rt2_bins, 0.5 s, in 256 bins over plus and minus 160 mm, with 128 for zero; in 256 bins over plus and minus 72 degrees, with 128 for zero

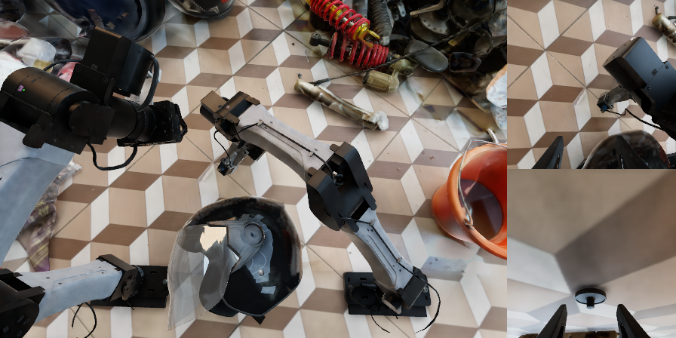R 365 8 27, 24 -25 -94, 70 71 -1, 49. L 289 175 258, 35 -18 -92, 3 -98 21, 51. Camera 54 4 725, 32 2 -95, 3 -100 -1

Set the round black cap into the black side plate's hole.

0 170 90 200 184 133 74 120 146 111 108 130 137 136 120
